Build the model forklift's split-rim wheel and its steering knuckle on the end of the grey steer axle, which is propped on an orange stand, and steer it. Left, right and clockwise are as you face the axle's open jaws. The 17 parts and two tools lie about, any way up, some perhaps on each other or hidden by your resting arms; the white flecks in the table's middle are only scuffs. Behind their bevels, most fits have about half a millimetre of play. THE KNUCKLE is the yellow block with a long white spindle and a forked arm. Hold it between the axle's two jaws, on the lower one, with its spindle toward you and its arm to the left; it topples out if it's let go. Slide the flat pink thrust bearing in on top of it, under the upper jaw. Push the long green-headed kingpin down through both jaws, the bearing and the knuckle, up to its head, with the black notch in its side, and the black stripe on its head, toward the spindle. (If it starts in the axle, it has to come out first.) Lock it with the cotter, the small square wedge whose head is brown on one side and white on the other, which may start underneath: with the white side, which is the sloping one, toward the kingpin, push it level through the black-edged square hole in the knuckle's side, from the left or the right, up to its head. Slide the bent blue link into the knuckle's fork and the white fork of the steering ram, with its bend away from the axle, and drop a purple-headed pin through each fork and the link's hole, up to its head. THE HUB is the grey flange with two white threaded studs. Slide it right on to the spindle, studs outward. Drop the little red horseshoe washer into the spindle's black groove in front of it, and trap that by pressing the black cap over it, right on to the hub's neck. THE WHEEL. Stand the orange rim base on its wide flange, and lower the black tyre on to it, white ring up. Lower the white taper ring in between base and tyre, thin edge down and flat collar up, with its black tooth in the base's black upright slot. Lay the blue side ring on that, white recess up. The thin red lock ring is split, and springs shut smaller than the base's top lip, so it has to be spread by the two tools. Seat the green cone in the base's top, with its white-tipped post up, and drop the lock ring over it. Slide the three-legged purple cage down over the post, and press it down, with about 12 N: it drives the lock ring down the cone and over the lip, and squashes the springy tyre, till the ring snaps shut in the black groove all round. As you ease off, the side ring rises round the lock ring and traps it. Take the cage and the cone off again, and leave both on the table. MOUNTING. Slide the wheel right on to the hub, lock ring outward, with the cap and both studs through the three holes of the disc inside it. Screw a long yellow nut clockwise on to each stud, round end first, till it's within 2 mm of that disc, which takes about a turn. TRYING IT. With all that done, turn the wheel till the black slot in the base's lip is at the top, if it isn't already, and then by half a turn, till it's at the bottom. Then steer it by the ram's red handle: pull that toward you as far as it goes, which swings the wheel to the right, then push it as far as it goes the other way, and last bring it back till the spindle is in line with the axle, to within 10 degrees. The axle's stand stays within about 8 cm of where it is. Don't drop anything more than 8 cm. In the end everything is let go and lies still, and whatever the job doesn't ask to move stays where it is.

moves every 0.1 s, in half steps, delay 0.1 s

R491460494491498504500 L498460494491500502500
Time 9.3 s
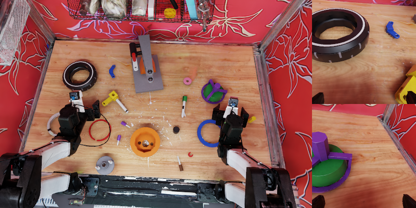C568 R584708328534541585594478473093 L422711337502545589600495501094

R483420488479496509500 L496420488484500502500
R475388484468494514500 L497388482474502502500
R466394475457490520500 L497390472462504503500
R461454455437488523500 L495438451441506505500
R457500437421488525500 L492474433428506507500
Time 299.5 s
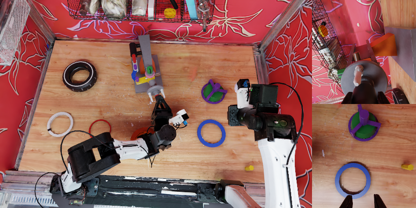C568 R571673310500590544600496508027 L505693331496505600475597494028

R423506524491446494500 L492500506
R421506522489444496500 L492500506
R421508522489444496500 L492500506
R420508520489444496500 L492500506
R420510520489444496500 L492500506
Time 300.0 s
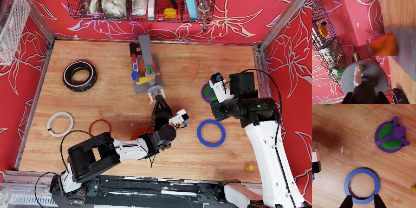C568 R556674316489592538591493541027 L505693331496505600475597494028

R419510519488444494500 L492500506
R421510518488444494500 L492500506
R421510515486442495500 L492500506
R422512514486442495500 L492500506
R421512512486442495500 L492500506
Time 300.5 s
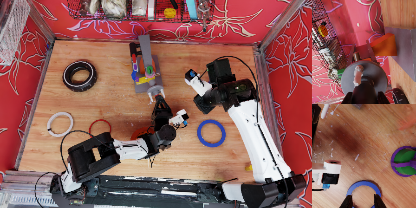C568 R541675323482594529571492570027 L505693331496505600475597494028

R446512501488458497500 L492500506
R450512497488460497500 L492500506
R456512495485464496500 L492500506
R450510500488464497500 L492500506
R461516495486472498500 L492500506
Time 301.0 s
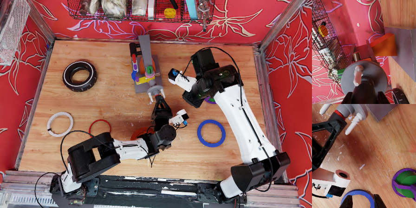C568 R530675327478595521551493586027 L505693331496505600475597494028

R470518490486476498500 L492500506
R474512489486478498500 L492500506
R472510493489478498500 L492500506
R471514492487480500500 L492500506
R474516489487482500500 L492500506
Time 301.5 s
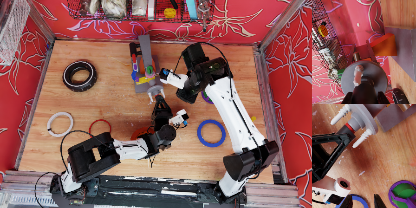C568 R524676329477596517539493592027 L505693331496505600475597494028

R476516488486482498500 L492500506
R476514491487482500500 L492500506
R479514489487484500500 L492500506
R485514486487488500500 L492500506
R491516484489492498500 L492500506
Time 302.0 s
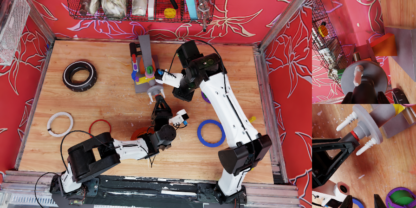C568 R521676330477596514532494595027 L505693331496505600475597494028

R491514484489494498500 L492500506
R492514486490496500500 L492500506
R492514486490496500500 L492500506
R494512489490498500500 L492500506
R497510492493498500500 L492500506
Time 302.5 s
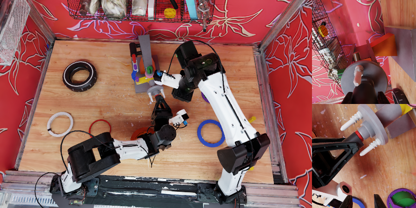C568 R520677329477597511530496595027 L505693331496505600475597494028

R496506495 L492500506
L492500506
L492500506
L492500506
L492500506
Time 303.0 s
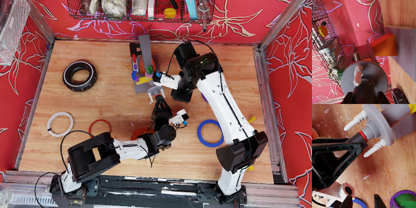C568 R520678328477597508529499596027 L505693331496505600475597494028

L492500506
L494500502
L498500497
L500500493500498500490
L500500490
L498500487
L498500487
L498500487
L500498487
L502498489
L502498489
R501496502 L502498489
L502498489
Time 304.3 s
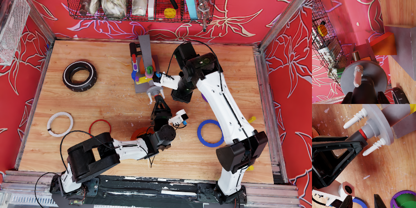C568 R520678328477597508529499596027 L504693331495505600475597494028

L504498489
L506500491
R501496502 L508500491
L510502493
L508502494
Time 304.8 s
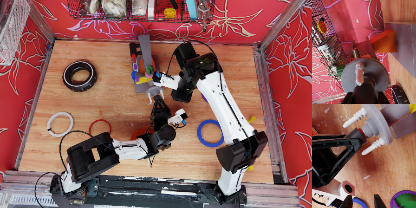C568 R520678328477597508529499596027 L503692331493505600476597493028

L506502495
L505500496
L503500498
hold
hold
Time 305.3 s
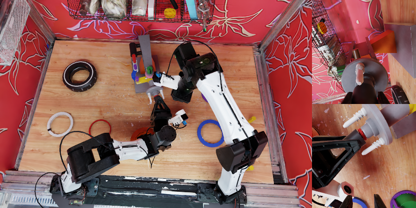C568 R520678328477597508529499596027 L504693331494505600475597493028

L498502504
L493502508500500500490
L491502512500498500490
L491502514
L492500519
L492500519
L493500518
L495500514
